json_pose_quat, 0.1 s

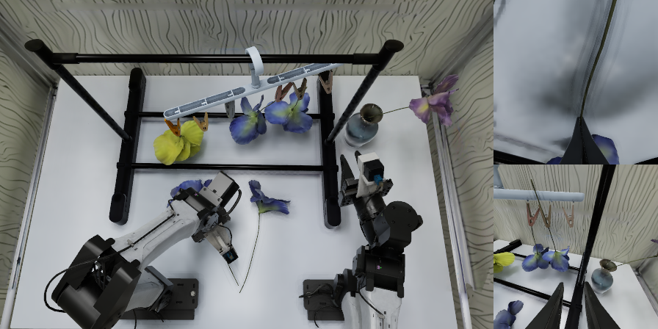R 275 -214 241, 96 23 -14, 24 -97 5, 30. L 171 107 22, 5 0 -100, -57 82 -3, 0. Camera 1 -5 974, 33 2 -94, 1 -100 -2
{"right": {"position": [0.275, -0.214, 0.241], "rotation": [0.060, -0.747, -0.105, -0.654], "gripper": 0.030}, "left": {"position": [0.171, 0.107, 0.022], "rotation": [0.026, -0.297, 0.955, -0.008], "gripper": 0.000}}

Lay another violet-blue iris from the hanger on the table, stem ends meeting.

{"right": {"gripper": 0.031}, "left": {"position": [0.164, 0.110, 0.019], "rotation": [0.011, -0.296, 0.955, 0.005]}}
